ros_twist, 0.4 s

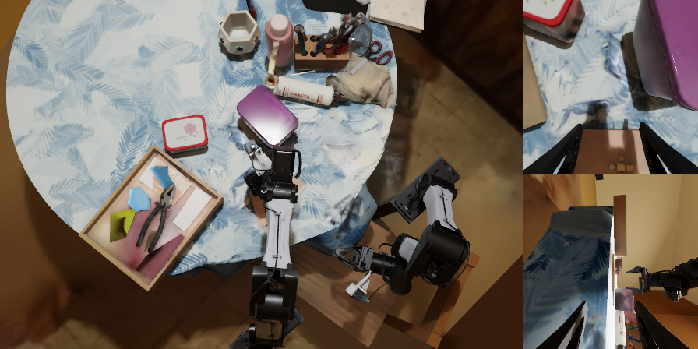R 33 12 14, 82 56 -9, 10 1 100, 60. L 351 29 74, 51 -5 -86, -13 -99 -2, 73. Camera 148 192 1387, 14 -12 -98, -65 -76 -1

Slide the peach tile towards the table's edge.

right_twist: {linear: {x: 0.000, y: 0.000, z: 0.000}, angular: {x: 0.00, y: 0.00, z: 0.00}}
right_gripper: {position: 0.059}
left_twist: {linear: {x: 0.000, y: 0.003, z: -0.037}, angular: {x: 0.00, y: 0.00, z: 0.00}}
left_gripper: {position: 0.073}
